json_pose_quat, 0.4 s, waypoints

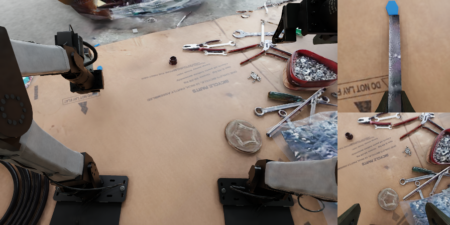R 270 -265 307, 48 2 -88, 3 -100 -1, 92. L 339 292 43, 42 8 -90, 18 -98 0, 18. Camera -78 11 549, 53 1 -85, 2 -100 0
{"right": {"position": [0.270, -0.265, 0.307], "rotation": [0.008, -0.969, -0.013, -0.247], "gripper": 0.092}, "left": {"position": [0.339, 0.292, 0.043], "rotation": [0.021, -0.972, -0.087, -0.219], "gripper": 0.018}}

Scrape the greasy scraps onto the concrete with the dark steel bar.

{"right": {"rotation": [0.008, -0.969, -0.013, -0.248]}, "left": {"position": [0.384, 0.298, 0.032], "rotation": [0.018, -0.978, -0.088, -0.187], "gripper": 0.000}}
